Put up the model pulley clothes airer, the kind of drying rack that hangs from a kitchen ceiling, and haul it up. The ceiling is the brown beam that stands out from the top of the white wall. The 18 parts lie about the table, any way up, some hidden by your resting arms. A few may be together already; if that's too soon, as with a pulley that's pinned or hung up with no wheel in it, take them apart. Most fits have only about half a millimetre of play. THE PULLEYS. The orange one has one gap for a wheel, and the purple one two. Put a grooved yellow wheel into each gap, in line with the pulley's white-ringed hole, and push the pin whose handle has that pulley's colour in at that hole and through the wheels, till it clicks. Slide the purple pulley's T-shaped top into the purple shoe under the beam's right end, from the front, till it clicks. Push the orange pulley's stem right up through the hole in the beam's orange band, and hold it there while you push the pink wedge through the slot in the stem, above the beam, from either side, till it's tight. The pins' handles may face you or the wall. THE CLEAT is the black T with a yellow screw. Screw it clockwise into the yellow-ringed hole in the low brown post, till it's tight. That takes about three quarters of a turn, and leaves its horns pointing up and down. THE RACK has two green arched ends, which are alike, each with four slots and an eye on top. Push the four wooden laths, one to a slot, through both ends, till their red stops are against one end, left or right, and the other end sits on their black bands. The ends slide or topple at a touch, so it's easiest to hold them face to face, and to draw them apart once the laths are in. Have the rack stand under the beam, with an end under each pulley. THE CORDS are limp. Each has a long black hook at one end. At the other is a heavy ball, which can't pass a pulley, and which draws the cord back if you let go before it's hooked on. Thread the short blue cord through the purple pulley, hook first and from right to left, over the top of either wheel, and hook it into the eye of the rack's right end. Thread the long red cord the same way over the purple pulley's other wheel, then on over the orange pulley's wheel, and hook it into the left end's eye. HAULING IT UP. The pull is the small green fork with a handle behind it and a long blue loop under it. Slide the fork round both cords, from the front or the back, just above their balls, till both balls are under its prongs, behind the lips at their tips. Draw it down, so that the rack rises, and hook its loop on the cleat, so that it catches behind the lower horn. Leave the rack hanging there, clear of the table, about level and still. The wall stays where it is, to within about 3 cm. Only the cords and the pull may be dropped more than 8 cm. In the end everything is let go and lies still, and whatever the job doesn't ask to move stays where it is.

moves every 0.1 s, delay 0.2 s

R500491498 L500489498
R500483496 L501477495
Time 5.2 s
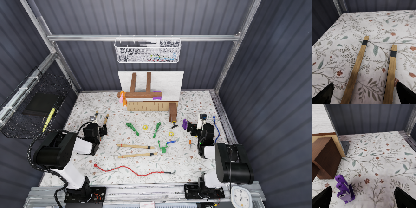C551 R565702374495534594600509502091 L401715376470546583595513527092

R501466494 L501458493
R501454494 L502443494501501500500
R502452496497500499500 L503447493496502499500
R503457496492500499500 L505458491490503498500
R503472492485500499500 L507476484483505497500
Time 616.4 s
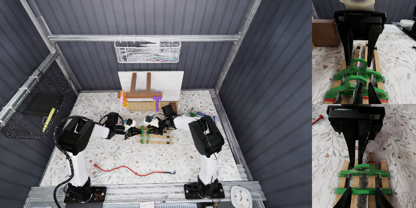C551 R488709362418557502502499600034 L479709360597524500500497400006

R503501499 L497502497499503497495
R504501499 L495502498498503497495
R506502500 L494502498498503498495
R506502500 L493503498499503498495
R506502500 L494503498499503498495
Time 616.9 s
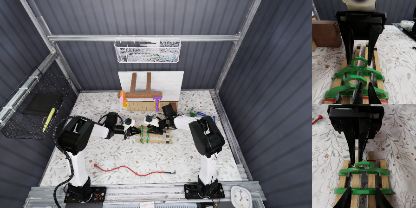C551 R488709363418556503502499600034 L478709361597523500501497400006

R506501500 L495501498499504498495
R506501501 L495501499499504498495
R506500501 L495500499499504498495
R505500501 L495500499499504497495
R504499501 L495499498499504497495
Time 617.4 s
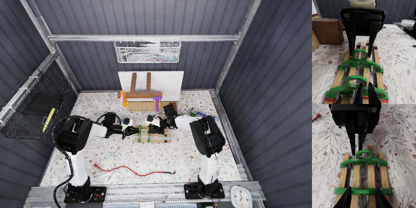C551 R490709364418557503503499600034 L475709362597524501502497400006

R503499501499497501490 L495499499499504497495
R503498502499497501490 L495499499499504497495
R503498502499497502490 L495499499499504497495
R503499501499497502490 L495499498499504497495
R503500501498497502490 L495499498499504497495
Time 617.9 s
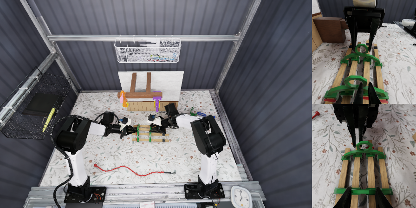C551 R493709365419558504504499600034 L472709363597524502503497400006

R502500501498497502490 L495499497499505496495
R502500501498497502490 L495499497499505496495
R502500501498496502490 L496499497498504496495
R501501499498496502490 L498500496498504496495
R499502499497497502490 L501500495497505496495
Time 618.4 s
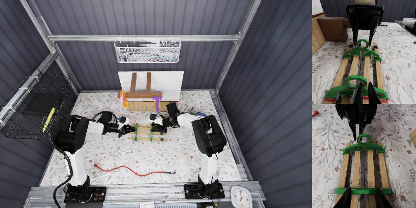C551 R495709366419558504504498600034 L469709365597525502503498400006

R498502498497497502490 L502500495497505496495
R497502499498497502490 L503500495497504496495
R497502499498497502490 L503501494497504496495
R497503499498497502490 L503501494497504496495
R498503499498498502490 L503501495497504496495
